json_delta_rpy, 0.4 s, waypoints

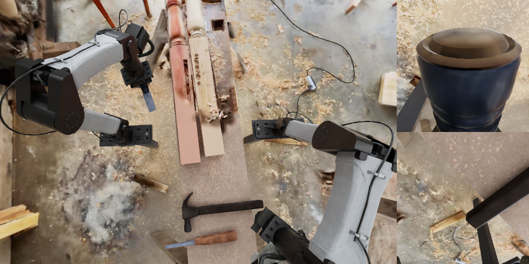R -308 -180 685, 3 -2 -100, 65 76 1, 91. L 198 228 553, -6 2 -100, 32 -95 -4, 33. Camera -109 23 1257, 15 -1 -99, -4 -100 0

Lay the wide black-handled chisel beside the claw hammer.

{"right": {"position": {"x": -5.4, "y": -37.8, "z": 5.2}, "rotation": {"roll": 1.4, "pitch": 2.4, "yaw": 11.9}, "grip": 1.00}, "left": {"position": {"x": -8.5, "y": -24.0, "z": 61.5}, "rotation": {"roll": -1.8, "pitch": -3.4, "yaw": -9.0}, "grip": 0.00}}
